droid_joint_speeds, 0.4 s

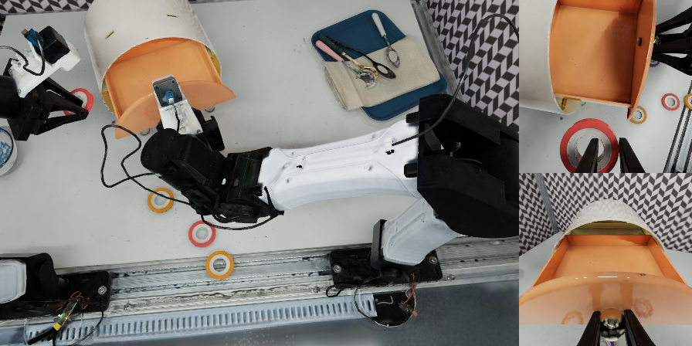R joints 73 89 50 14 52 19, 246 45 208, 91 30 -27, 32 -95 2, 24. L joints -4 67 69 -67 34 51, 244 193 241, 29 -59 -75, -89 -46 1, 18. Camera -109 -67 713, 42 -3 -91, -9 -100 -1

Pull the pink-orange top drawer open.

[0.00, 0.00, 0.00, 0.00, 0.00, 0.00, 0.77, 0.00, 0.00, 0.00, 0.00, 0.00, 0.00, 0.84]
